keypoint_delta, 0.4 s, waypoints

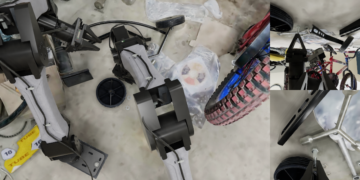R -19 807 257, 0 100 -1, 89 0 -46, 7. L -130 706 346, 83 54 -15, 17 2 99, 27. Camera 851, 0 97 26, 100 0 0

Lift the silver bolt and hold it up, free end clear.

R501435515478496501466501508 L500500500499500496501500505
